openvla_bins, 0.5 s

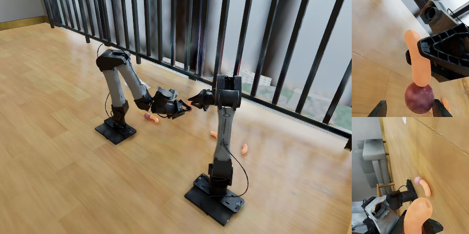R 78 -84 1267, -89 5 46, 27 86 44, 20. L 52 -34 1238, 83 6 55, 53 -39 -75, 55. Camera 788, 1 -81 -58

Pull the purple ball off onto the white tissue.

128 128 128 128 128 128 0 130 129 129 128 128 128 152
